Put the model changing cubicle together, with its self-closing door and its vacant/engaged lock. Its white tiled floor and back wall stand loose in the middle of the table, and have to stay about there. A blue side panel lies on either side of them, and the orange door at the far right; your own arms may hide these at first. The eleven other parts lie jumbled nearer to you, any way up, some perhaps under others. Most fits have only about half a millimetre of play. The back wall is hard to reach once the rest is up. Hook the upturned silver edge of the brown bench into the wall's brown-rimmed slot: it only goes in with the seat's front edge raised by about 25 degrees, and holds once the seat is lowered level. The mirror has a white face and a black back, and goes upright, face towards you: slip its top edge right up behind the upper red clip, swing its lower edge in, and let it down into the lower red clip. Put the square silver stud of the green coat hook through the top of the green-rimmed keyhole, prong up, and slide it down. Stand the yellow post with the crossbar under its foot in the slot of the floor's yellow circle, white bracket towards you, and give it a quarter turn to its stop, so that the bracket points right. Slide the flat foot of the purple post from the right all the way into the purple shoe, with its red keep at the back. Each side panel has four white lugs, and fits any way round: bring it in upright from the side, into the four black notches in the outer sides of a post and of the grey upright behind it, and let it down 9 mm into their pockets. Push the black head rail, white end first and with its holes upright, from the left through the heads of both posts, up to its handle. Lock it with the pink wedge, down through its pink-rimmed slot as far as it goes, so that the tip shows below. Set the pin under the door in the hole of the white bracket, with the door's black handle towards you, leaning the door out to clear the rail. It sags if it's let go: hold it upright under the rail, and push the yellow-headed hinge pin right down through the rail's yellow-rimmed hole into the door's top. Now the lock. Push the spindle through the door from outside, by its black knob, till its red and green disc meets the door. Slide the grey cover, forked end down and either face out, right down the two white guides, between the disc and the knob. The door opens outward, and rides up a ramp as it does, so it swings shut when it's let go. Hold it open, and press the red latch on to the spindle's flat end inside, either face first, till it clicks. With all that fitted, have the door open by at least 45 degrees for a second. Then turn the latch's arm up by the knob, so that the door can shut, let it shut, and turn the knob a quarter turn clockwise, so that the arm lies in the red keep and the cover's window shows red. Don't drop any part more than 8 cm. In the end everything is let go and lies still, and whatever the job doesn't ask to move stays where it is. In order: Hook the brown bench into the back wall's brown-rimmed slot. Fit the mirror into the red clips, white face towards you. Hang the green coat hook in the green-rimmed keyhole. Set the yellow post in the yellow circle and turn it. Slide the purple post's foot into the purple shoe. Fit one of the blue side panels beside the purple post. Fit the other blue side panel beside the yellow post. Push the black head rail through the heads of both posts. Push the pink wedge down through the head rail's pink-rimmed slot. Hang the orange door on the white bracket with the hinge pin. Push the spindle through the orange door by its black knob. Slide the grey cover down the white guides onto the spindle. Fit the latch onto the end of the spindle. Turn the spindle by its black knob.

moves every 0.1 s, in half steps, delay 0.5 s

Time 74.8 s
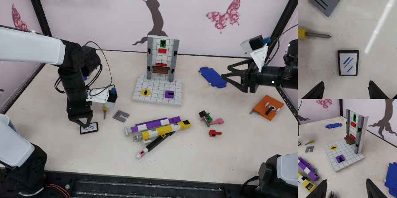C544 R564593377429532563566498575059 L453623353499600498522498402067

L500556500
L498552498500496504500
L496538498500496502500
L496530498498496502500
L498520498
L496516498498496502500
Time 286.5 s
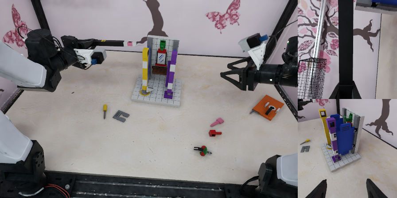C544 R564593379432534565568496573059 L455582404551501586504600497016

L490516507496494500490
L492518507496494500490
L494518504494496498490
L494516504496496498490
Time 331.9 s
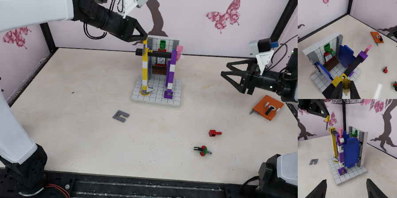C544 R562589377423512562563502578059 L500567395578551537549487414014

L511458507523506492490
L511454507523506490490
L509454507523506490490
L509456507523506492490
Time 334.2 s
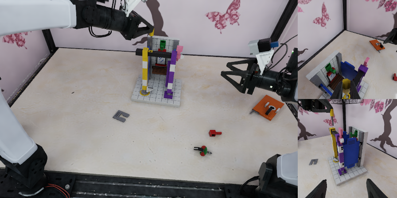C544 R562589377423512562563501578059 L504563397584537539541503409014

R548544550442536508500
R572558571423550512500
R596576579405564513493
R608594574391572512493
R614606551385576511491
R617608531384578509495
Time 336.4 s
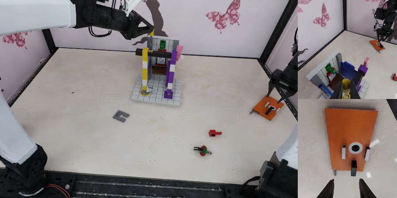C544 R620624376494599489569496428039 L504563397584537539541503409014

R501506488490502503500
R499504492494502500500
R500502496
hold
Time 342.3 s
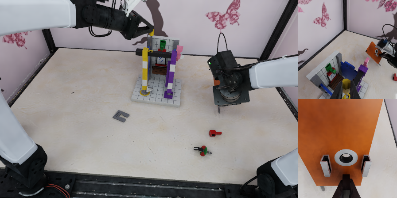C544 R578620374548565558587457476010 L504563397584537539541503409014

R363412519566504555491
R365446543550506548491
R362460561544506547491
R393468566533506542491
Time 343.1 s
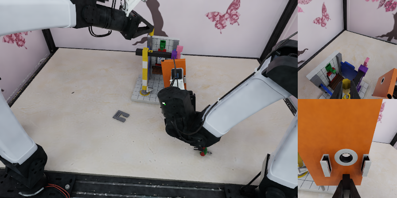C544 R528608377524512596596482478010 L504563397584537539541503409014

R504468550514504521491
R499466540514504519491
R497464534514502519491
R494460525514502519491
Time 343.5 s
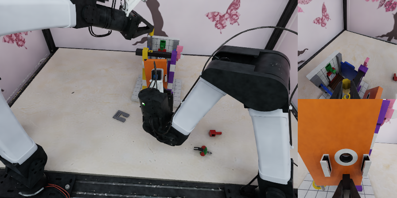C544 R516612384524507597597489477010 L504563397584537539541503409014

R494460521514502519491
R493458517514502519491
R493458517514502519491
R493458517514502519491
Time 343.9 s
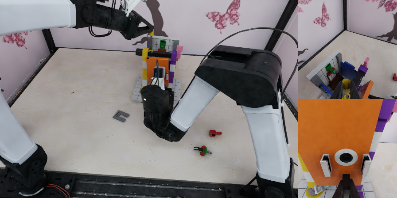C544 R517614389526507596596490475010 L504563397584537539541503409014

R495458516514502519491
R495462514511502517491
R499474508509502511491
R498484504507500508491
R500490500
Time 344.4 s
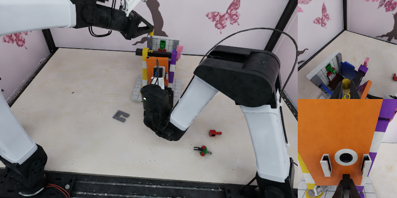C544 R517614390526507596596491475010 L504563397584537539541503409014

R500496500
hold
hold
hold
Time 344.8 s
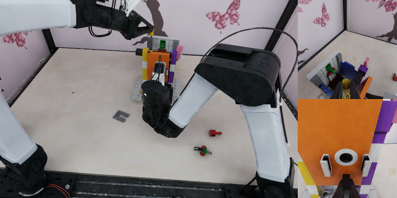C544 R516610392526504596597498474010 L504563397584537539541503409014

R500504500
hold
hold
hold
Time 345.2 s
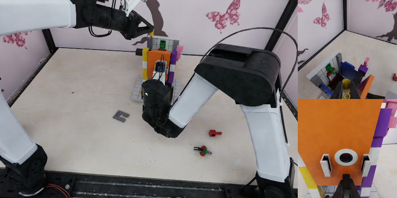C544 R516608392526503596597501474010 L504563397584537539541503409014

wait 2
R500506502
R500508504
R500516506
R500522506498500502491
R498524506
R498524506
R498518506502500504491
R498512504
R498500502502500506491
R496494502502500506491
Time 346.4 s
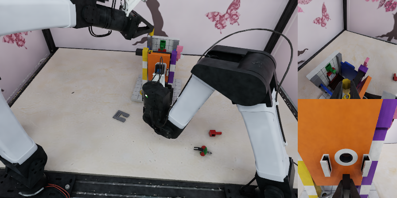C544 R517612393526504596596498474010 L504563397584537539541503409014

R498494500
R498494500
R498494500
R498494500
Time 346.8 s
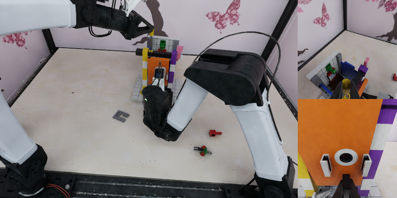C544 R517616393526505596596497474010 L504563397584537539541503409014

R498494500
R498494500
R498494500
R498496500
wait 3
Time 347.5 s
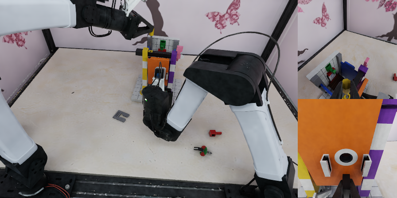C544 R517616393526505596597498474010 L504563397584537539541503409014

R500500500
R498502500502500502491
R498506500
R498512500
R500522500
R502528500
R502524500
R502516500
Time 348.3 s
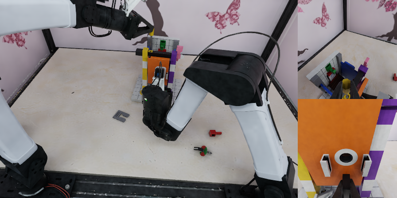C544 R517615394526504596597500474010 L504563397584537539541503409014

R500510500
R502508500
R502510500
R502510500
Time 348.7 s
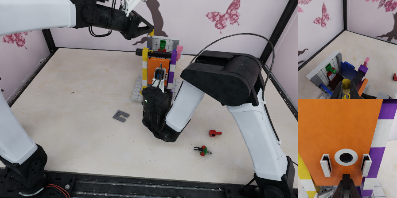C544 R517617394526504596597501474010 L504563397584537539541503409014

R502510500
R502510500
R500510500498500494491
R500508500498500494491
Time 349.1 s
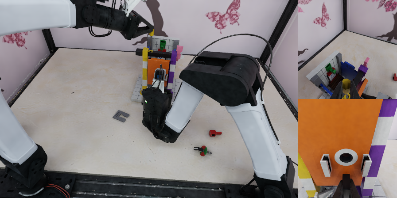C544 R516617394526504596597501474010 L504563397584537539541503409014

R500508500496500494491
R500508500496500494491
R500508500496500494491
R500504500496500494491
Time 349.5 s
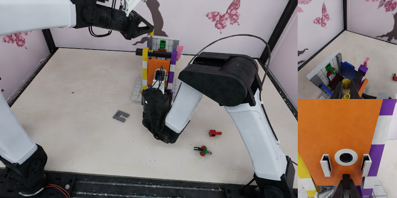C544 R517617394526503596596503474010 L504563397584537539541503409014

R502500500496500494491
R502496498
R504492498
R504494498498500498491
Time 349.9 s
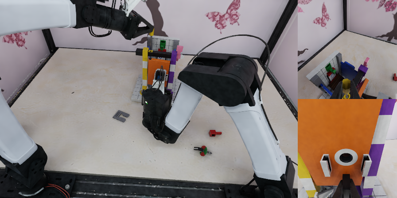C544 R517618394526503596596502474010 L504563397584537539541503409014

R504490500
R504490498
R504492500
R504492500
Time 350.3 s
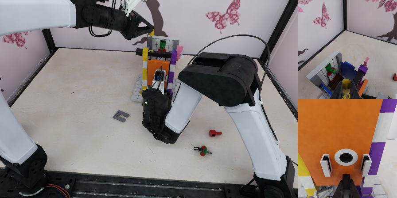C544 R517619394526504596596500474010 L504562397584537539541503409014

R504492498
R504492498
R504492498
R504492498
R504492498
R504492498
R504492498
R504492498
R504494498
R504494498
R504496500
R504496500
R504496500
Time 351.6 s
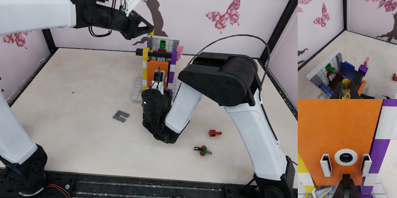C544 R517620394526505596597498474010 L504562397584537539541503409014

R502498500
hold
hold
hold
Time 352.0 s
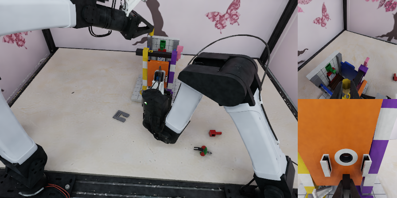C544 R517619394526505597597499474010 L504562397584537539541503409014

R504516502488500499491
R504536504476500498491
R505522508472500500491
R503506512472500500491
R501504510478500498491
R500506506484500497491
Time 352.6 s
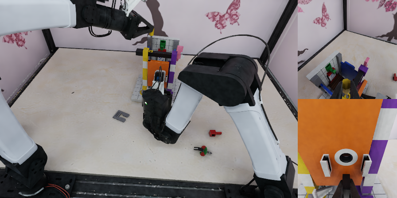C544 R517619394526505597597500474010 L504562397584537539541503409014

R500506504490500497491
R500504504494500494491
R500502504494500494491
R500500504496500494491
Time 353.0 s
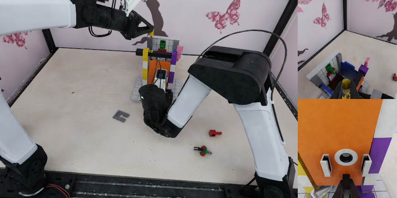C544 R517620394525514596597502474010 L504562397584537539541503409014

R500500502496500494491
R500500502496500494491
hold
hold
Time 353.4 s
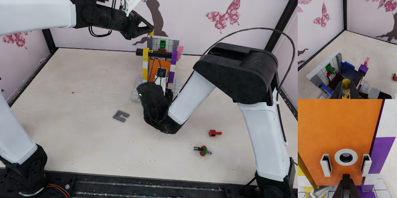C544 R517621394525518595597502474010 L504562397584537539541503409014

hold
hold
hold
L500500500502500498490
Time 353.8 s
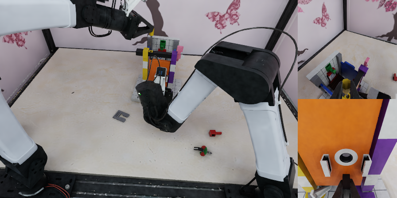C544 R517621395526519595597500474010 L504562397584537539541503409014

L500500500504500496490
L498510498
L498522496
L498526494
L498518494498500498490
L498506496
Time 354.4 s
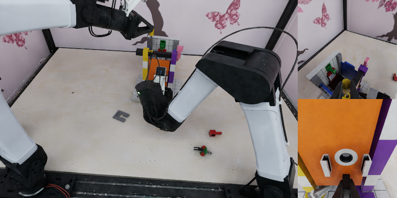C544 R517621395526520595597499474010 L504562397584537539541503409014

L500502496
L500502494
L500502494
L498502494
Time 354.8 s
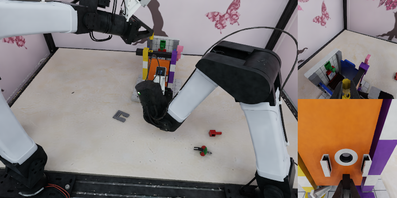C544 R517621395526520595597499474010 L504566397584537539541503409014

L498504494
L498502494
L500496496
L500492496
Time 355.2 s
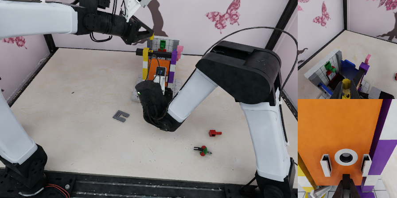C544 R517621395526520595597499474010 L504566397584536540541503409014

L500490496
L500492496
L500494498
hold
hold
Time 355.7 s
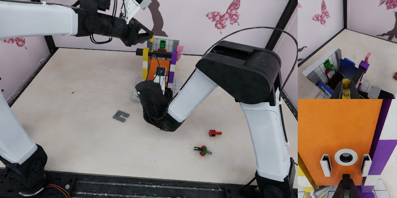C544 R517621395526520595597499474010 L504568396584537539542502409014

hold
L500504502
L500506502502502500490
L500512502
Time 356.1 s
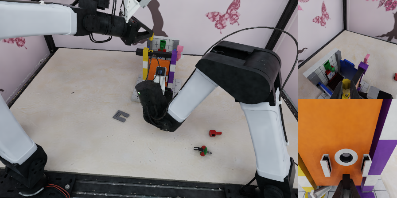C544 R517621395526520595597499474010 L504566396585536539541502409014

L500520502
L500526502
L500526504500500502490
L500520504
L498518502
L498518502
L498518502
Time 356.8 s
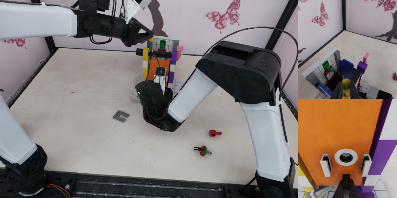C544 R517621395526520595597499474010 L504567396585535539540503409014

L498518502
L498518502
L498518502
L498516502
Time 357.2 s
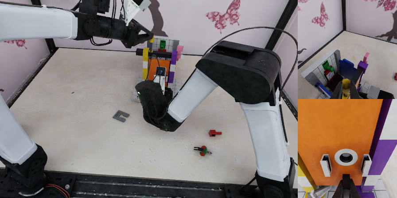C544 R517621395526520595597499474010 L504568396585534539540503409014

L500516502
L500514502
L500514502
L500514502
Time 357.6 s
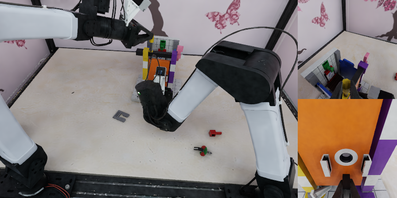C544 R517621395526520595597499474010 L504568396586534539540503409014

L500512502
L500510502
L500506500
hold
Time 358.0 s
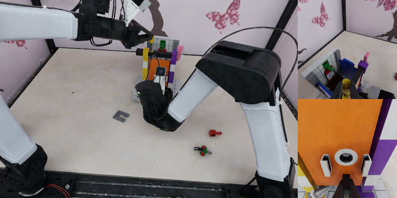C544 R517621395526520595597499474010 L504568396585534539540504409014

L500492498
L500492498
L500492498
L500492500
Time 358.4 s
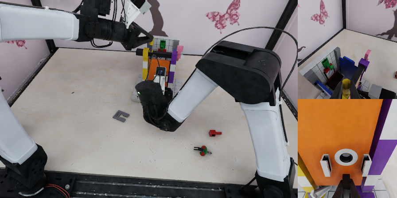C544 R517621395526520595597499474010 L504571396585536538540503409014

L500492500
L500492500
L500492500
L498494500
L498498500
L500502502504498498490
L500512502
L500520502
L500522504
L500522504
L498526504
L498528504500498500490
L500524504
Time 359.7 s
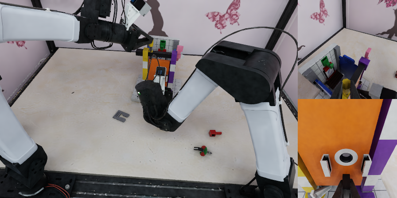C544 R517621395526520595597499474010 L504572396585536539540502409014

L500520504
L500520504
L498520504
L500520504
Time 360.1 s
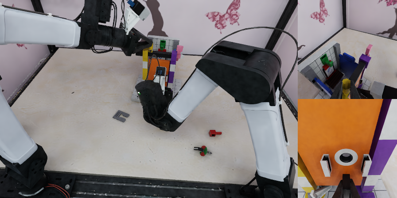C544 R517621395526520595597499474010 L504575396585535539541504409014

L500518504
L500516504
L498514504
L498510502
